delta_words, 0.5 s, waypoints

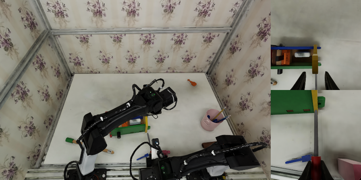R 91 816 237, -14 73 67, 99 5 15, 17. L 62 658 419, -8 86 50, 99 0 16, 34. Camera 875, 0 77 64, 100 0 0

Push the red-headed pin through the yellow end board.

R right 5 down 18 away 18 tipaway 2 cw 1 tipright 3 close 15 L up 1 tipaway 0 close 1
